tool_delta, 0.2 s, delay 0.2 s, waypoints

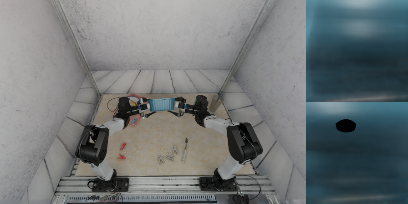R 109 625 532, -94 7 33, 22 -59 78, 76. L -9 624 524, 94 6 32, 23 59 -78, 72. Camera 879, -1 74 67, 100 1 0

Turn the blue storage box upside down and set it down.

R499476503510491542479 L495519489490490458483
